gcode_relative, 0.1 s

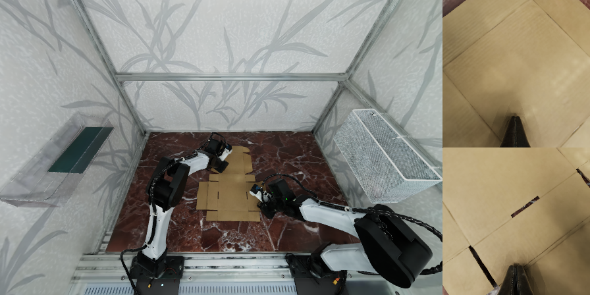R 238 -126 16, 30 42 -86, 79 -61 -2, 0. L 468 47 17, 38 -39 -84, -68 -73 3, 0. Camera -49 60 798, 64 0 -77, -1 -100 0

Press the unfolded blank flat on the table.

T1 G91 G1 X1.0 Y1.0 Z2.8 A0.3 B-0.3 C0.0 S0.0
T2 G91 G1 X1.3 Y-1.2 Z3.8 A-0.2 B-0.4 C0.1 S0.0
